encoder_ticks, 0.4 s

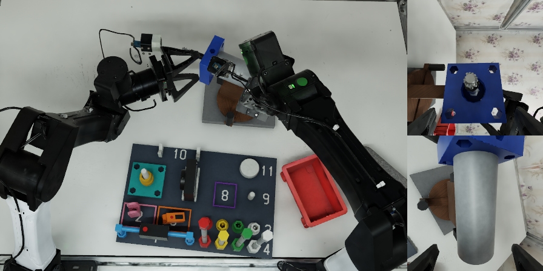R joints 28 97 85 -48 13 -46, 390 -142 192, 55 4 -83, 78 -36 50, 84. L joints -22 122 61 58 45 -90, 441 -3 158, 39 -92 -2, 3 -1 100, 89. Camera -23 -23 990, 34 0 -94, 1 -100 1
2367,3152,3014,1504,2195,1529,84,1803,3441,2745,2712,2561,1026,89

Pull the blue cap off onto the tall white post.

2359,3178,2984,1561,2190,1522,84,1803,3451,2745,2731,2556,1017,90
